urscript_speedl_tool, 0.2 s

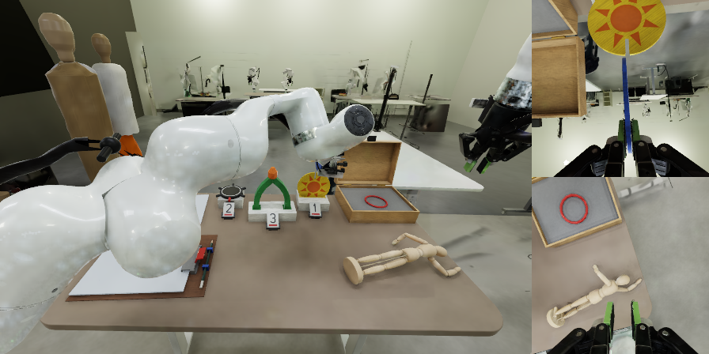R 556 232 511, 5 98 17, 95 0 -31, 21. L 215 276 759, 3 50 86, -100 1 4, 6. Camera 555, 1 46 89, 100 -1 0

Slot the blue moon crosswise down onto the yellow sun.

speedl(in_tool([0.000, 0.000, 0.000, -0.01, -0.01, 0.00]), a=5) # right
rq_move(190) # right
speedl(in_tool([0.009, 0.007, 0.000, -0.03, 0.00, 0.06]), a=5) # left
rq_move(254) # left
